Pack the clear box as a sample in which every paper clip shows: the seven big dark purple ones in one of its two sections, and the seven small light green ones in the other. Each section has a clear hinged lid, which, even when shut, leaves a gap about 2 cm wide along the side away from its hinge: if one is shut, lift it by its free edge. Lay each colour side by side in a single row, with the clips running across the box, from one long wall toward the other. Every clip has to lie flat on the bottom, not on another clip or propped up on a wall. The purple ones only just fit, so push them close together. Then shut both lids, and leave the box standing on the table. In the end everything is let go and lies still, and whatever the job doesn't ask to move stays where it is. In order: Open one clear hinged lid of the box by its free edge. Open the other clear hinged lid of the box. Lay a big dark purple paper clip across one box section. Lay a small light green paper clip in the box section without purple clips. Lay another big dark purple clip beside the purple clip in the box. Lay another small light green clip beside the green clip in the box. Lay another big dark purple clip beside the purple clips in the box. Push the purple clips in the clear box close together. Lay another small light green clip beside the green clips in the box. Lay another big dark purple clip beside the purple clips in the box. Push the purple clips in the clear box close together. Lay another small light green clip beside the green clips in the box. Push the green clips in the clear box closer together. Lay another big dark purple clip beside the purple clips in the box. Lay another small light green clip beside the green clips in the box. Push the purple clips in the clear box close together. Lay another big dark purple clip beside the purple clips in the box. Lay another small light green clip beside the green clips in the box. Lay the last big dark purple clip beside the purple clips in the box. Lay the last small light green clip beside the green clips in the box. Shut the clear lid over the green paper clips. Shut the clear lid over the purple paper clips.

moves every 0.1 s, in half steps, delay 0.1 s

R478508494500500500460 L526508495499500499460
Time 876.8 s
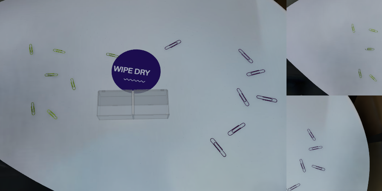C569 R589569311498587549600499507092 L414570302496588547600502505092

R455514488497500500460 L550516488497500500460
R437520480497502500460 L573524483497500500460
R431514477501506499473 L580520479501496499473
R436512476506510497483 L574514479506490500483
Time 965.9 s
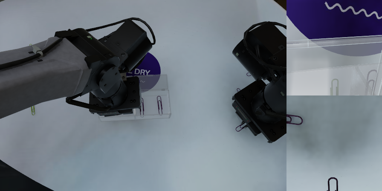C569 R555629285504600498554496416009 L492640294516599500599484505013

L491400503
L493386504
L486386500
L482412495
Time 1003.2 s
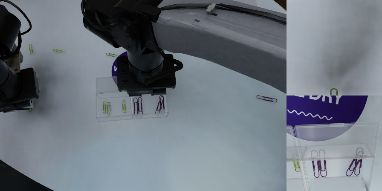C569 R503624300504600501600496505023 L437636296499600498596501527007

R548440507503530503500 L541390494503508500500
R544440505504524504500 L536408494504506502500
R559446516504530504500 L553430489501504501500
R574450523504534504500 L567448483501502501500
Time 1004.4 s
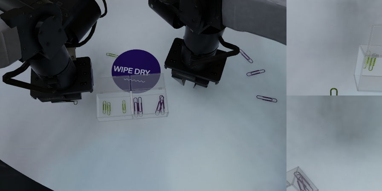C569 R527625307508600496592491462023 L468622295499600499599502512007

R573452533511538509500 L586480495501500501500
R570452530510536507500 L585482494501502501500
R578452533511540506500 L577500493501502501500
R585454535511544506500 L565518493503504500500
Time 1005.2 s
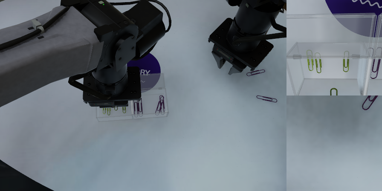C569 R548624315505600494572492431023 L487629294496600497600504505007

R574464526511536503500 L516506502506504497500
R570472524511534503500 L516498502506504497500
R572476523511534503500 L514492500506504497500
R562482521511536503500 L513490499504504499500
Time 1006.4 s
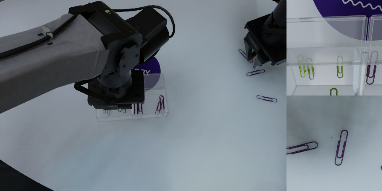C569 R565629322503600495539494408022 L489631294497600499600503503007

R515494505506526500500 L503492503
R515492505506522500500 L501494501
R515486505506516500500 L500494500
R517482506506510500500 L500496500
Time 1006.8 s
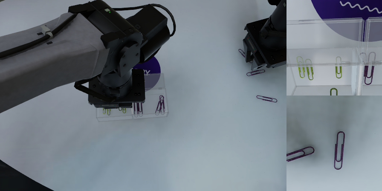C569 R565631322503600495531495405022 L489631295497600499600503503007

R515480505503508500500 L500496500
R517480503503506500500 L500496500
R517480503503506500500 L500496500
R516480502
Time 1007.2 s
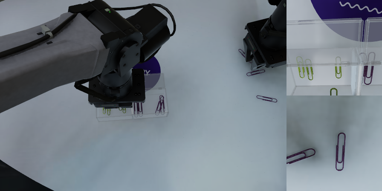C569 R565632322503600496528495404022 L489631295497600499600503503007

R508480500
R503480500
R501480499
R501482499
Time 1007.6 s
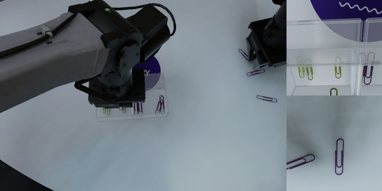C569 R566631322503600496527495404022 L489631295497600500600503503007

R501484501
R501490501
R500496503
hold
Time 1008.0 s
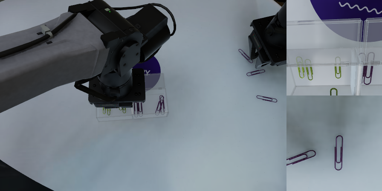C569 R566629322502600497527496404022 L489631295497600500600503503007

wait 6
R511514500 L491508503
R524526499 L486516508
R530542499 L487526507
R527554499 L489536505500498500500
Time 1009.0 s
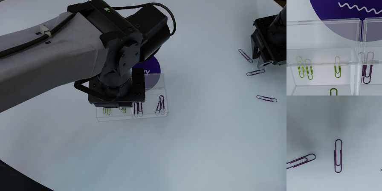C569 R569630322502600497525496403022 L489630295498600500600502503007

R517550500 L490538504
R507550504503494500500 L493544504500494500500
R501550504 L496544507501494499500
R500550500 L494544506500494500500
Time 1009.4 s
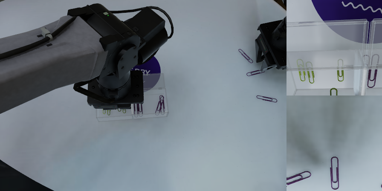C569 R571633322502600498524497403022 L489632295498600500600502503007

R500550500 L494542506500494500500
R500550497 L494540506500492500500
R500554497496496498500 L493542504499492501500
R500552494496496498500 L493542504499492501500
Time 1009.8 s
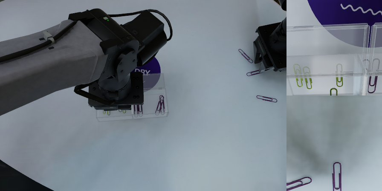C569 R571636323502600499524499403022 L489634295499600501600501503007

R500546494496496498500 L493542504499494501500
R500540494496496498500 L491544503497494503500
R500536494496496498500 L490542501497494503500
R500536494496496498500 L490540501497494503500
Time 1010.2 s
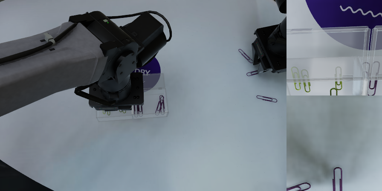C569 R571637323502600499524499403022 L489635295499600501600501504007

R502536493496496498500 L490540501496494504500
R502530493496496498500 L490538501496494504500
R500518497 L490538501496494504500
R500506500 L490538501496494504500
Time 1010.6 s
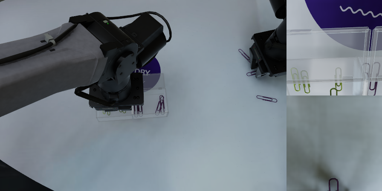C569 R571641322502600497525497403022 L489635295499600502600501504007

R500506500 L492536500496494504500
R500506500 L494526500
R500506500 L497512500
R500506500
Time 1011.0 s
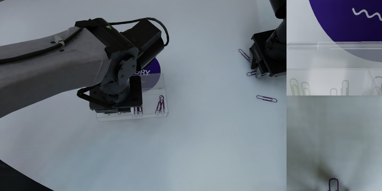C569 R571641322502600497525497403022 L488640295497600500600503506007

R500506500
R500506500
R501506501
R500508500
R500506500
R500506500 L499498499500500500514
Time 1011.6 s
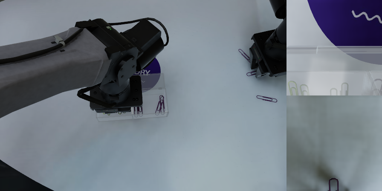C569 R571641322502600497525497403022 L488640296498600500600502507007

R501506501 L500498500500500500506
R500506500
R500506500
R500506500
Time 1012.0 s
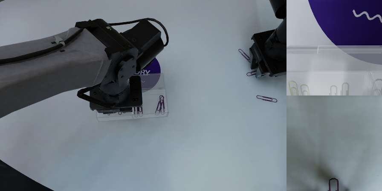C569 R571641322502600497525497403022 L488640296498600500600502507013

R500508500
R500506500
R500506500
R500506500
R500506500 L500486500
R500506500 L500474500
R500506500 L489470500
R500506500 L479466501
R500506500 L483472502501502499487
R500506500 L489482500503502497487
